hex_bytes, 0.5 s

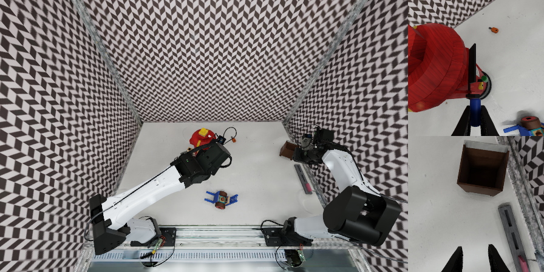R 492 659 378, 8 91 41, 96 3 -26, 31. L 23 541 322, 17 69 70, 85 26 -46, 12. Camera 797, -1 78 63, 100 1 0

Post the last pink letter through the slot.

5B0B198B683A51B664A6D800800800800800800EC0
